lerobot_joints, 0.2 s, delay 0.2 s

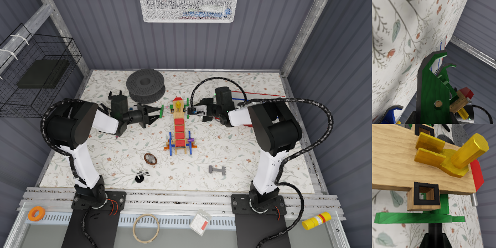R joints 21 106 51 23 -32 -72, 403 -56 83, 48 75 -46, 70 -1 72, 13. L joints -11 107 38 43 48 -98, 377 104 76, 45 -84 -29, 53 -2 85, 32. Camera -189 -47 818, 56 3 -83, 3 -100 -1
{"right_j1.pos": 21.0, "right_j2.pos": 106.0, "right_j3.pos": 50.6, "right_j4.pos": 23.2, "right_j5.pos": -32.2, "right_j6.pos": -72.4, "right_grip.pos": 14, "left_j1.pos": -11.1, "left_j2.pos": 107.2, "left_j3.pos": 38.1, "left_j4.pos": 43.3, "left_j5.pos": 48.2, "left_j6.pos": -97.8, "left_grip.pos": 35}

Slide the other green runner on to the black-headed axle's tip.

{"right_j1.pos": 21.0, "right_j2.pos": 106.0, "right_j3.pos": 50.6, "right_j4.pos": 23.2, "right_j5.pos": -32.2, "right_j6.pos": -72.4, "right_grip.pos": 0, "left_j1.pos": -11.1, "left_j2.pos": 107.4, "left_j3.pos": 39.8, "left_j4.pos": 44.2, "left_j5.pos": 48.6, "left_j6.pos": -97.7, "left_grip.pos": 0}
